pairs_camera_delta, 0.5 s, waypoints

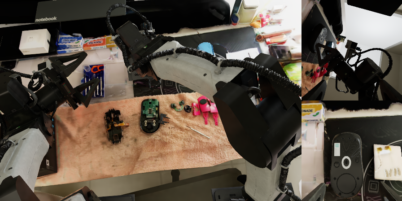R 2 -101 726, 5 -10 99, 99 -10 -6, 82. L -153 -76 590, 71 -62 34, -17 -61 -77, 85. Camera 692, -7 -40 -91

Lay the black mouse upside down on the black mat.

R: position x=+11 y=-4 z=-57 rotation rx=+0.4 ry=+0.0 rz=+0.5 grip=+1 | L: rotation rx=+0.1 ry=-0.1 rz=+0.0 grip=+1
